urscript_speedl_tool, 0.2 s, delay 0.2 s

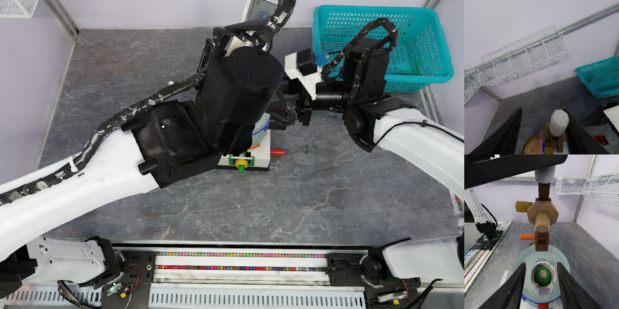R 52 462 317, -99 13 10, 10 -2 100, 45. L -4 334 325, 5 20 98, 93 34 -12, 60. Camera 693, -3 92 38, 100 3 0

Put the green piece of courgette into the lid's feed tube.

speedl(in_tool([0.008, 0.003, -0.029, 0.00, 0.00, 0.00]), a=5) # right
rq_move(132) # right
speedl(in_tool([0.000, 0.000, 0.000, 0.00, 0.00, 0.00]), a=5) # left
rq_move(94) # left
